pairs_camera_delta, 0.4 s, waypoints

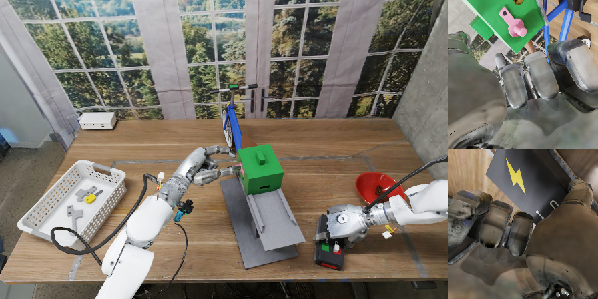R 337 282 871, 7 55 83, 95 21 -22, 68, tips -46 -127 240, -45 -212 240, -11 -149 138, 9 -149 135, 27 -154 126. L 28 37 751, 95 8 31, -22 -56 80, 41, tips -56 142 234, -55 193 234, -27 152 133, -6 155 129, 17 164 122. Camera 850, 0 -70 -71

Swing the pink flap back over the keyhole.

R: position x=-10 y=-38 z=-57 rotation rx=-0.6 ry=-0.9 rz=-2.1 grip=-44 index index_x=+0 index_y=-1 index_z=+0 | L: position x=+12 y=+26 z=+30 rotation rx=-3.3 ry=+3.7 rz=-7.0 grip=-1
